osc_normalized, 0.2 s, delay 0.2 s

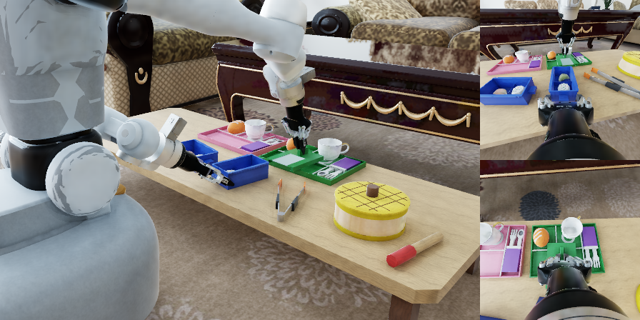R 688 -150 235, 31 -3 -95, -8 -100 0, 12. L 427 -74 204, 80 -18 -57, -22 -98 0, 76. Camera -434 -880 733, 70 61 -37, 66 -75 1

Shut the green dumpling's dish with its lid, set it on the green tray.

[-0.065, 0.054, 0.072, -0.004, -0.019, -0.122, 1.00, 0.000, 0.000, 0.000, 0.000, 0.000, 0.000, 0.30]
